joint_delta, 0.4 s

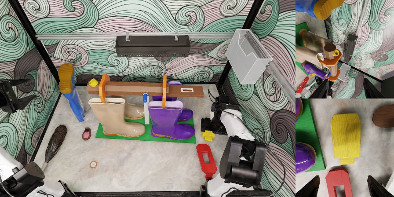R joints -13 91 67 -56 0 -3, 307 -376 97, 17 -4 -99, -19 -98 1, 80. L joints 42 86 123 -89 61 -58, 285 372 457, 82 -43 -37, 44 7 89, 57. Camera -127 -56 888, 64 1 -77, 0 -100 -1

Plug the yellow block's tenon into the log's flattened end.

R491530499593487471506 L500500500500500500501
